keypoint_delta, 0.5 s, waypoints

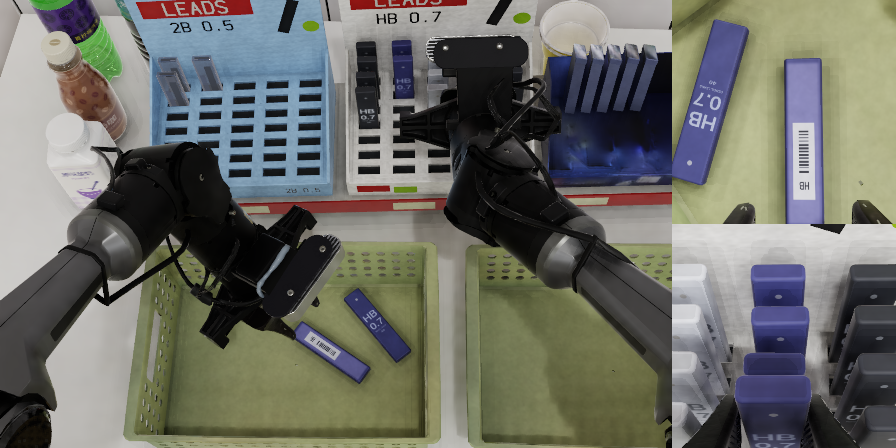R 61 742 510, 2 60 80, 100 1 -3, 19. L -121 801 313, 32 93 -16, -58 7 -81, 32. Camera 879, -9 89 45, 99 10 0

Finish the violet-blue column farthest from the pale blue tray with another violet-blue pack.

R500505500512500500489499500 L531519488497497492492502485
